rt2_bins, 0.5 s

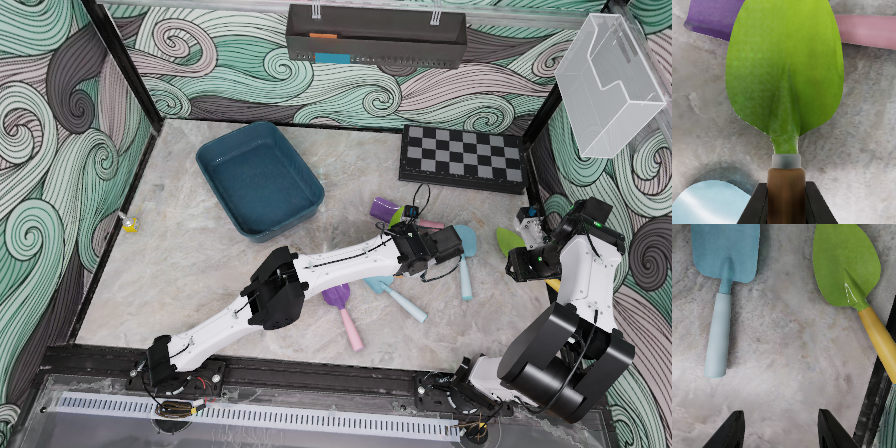R 242 -420 133, 24 4 -97, 16 -99 0, 47. L 293 -173 61, 49 -2 -87, -9 -100 -3, 22. Camera -110 -36 893, 50 2 -87, 6 -100 1

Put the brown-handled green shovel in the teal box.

0 128 128 128 128 128 128 128 147 168 174 128 129 134 255
